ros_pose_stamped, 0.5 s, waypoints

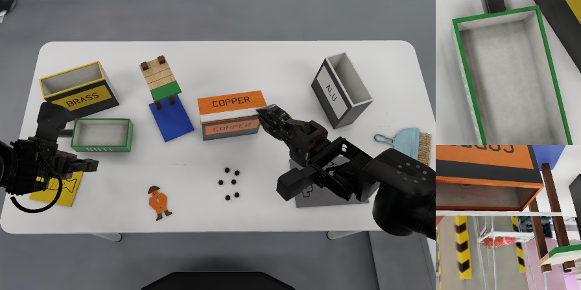R 493 -95 178, 70 62 -34, 39 6 92, 4. L 417 359 44, 37 -2 -93, -22 -97 -7, 54. Camera 145 8 848, 37 -1 -93, 0 -100 1
right_pose: {position: {x: 0.4932, y: -0.0954, z: 0.1779}, orientation: {x: 0.412, y: 0.706, z: 0.547, w: 0.180}}
right_gripper: {position: 0.0041}
left_pose: {position: {x: 0.4174, y: 0.3593, z: 0.0443}, orientation: {x: -0.975, y: 0.117, z: -0.189, w: 0.012}}
left_gripper: {position: 0.0544}

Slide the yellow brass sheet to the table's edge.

right_pose: {position: {x: 0.4838, y: -0.0969, z: 0.1426}, orientation: {x: 0.303, y: 0.640, z: 0.640, w: 0.299}}
right_gripper: {position: 0.0000}
left_pose: {position: {x: 0.4204, y: 0.4198, z: 0.0293}, orientation: {x: -0.984, y: 0.086, z: -0.155, w: -0.012}}
left_gripper: {position: 0.0548}
